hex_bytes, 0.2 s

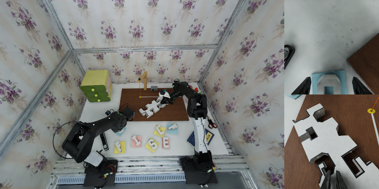R 156 809 583, -75 65 -12, -8 9 99, 7. L -211 808 389, -42 83 37, 61 -4 79, 67. Camera 866, -1 77 64, 100 2 0

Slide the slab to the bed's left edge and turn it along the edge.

91B6718137197E6882EB78138677A975D7F29024B0
